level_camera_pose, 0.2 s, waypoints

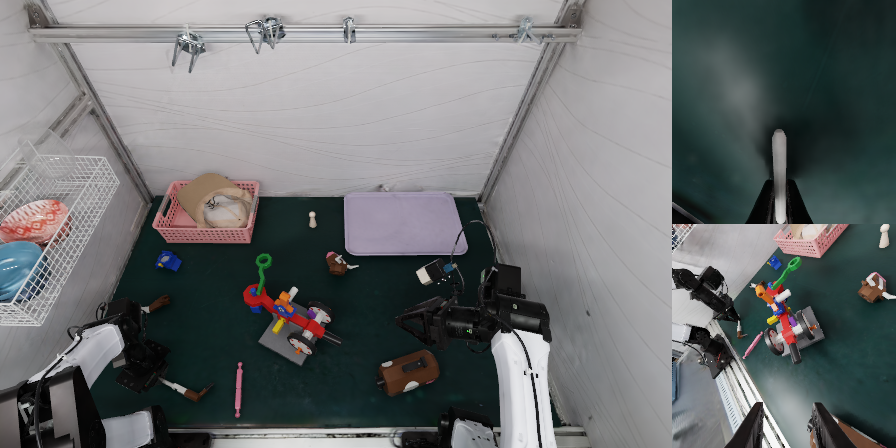R 138 646 311, -81 48 33, 56 50 66, 36. L -417 881 270, 4 100 -3, 39 1 92, 7. Camera 900, 0 76 65, 100 0 0
R534662328419548533556550566036 L396720317504600497539501592007

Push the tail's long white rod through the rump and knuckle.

R534662328419548533556551565037 L396714318503600500539499592000
